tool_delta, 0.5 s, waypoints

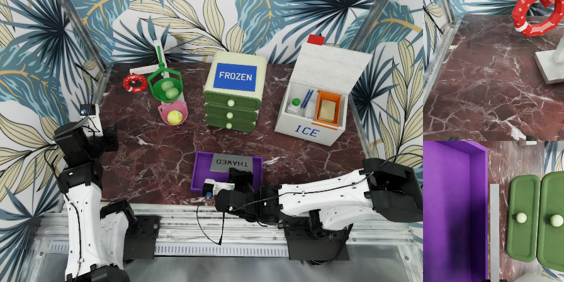R 51 730 284, -25 52 82, 5 -83 55, 5. L -348 634 398, -7 48 87, 100 2 7, 45. Camera 844, -2 88 48, 100 2 0

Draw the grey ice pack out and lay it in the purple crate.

R512501498494504499495 L500500500500500500501
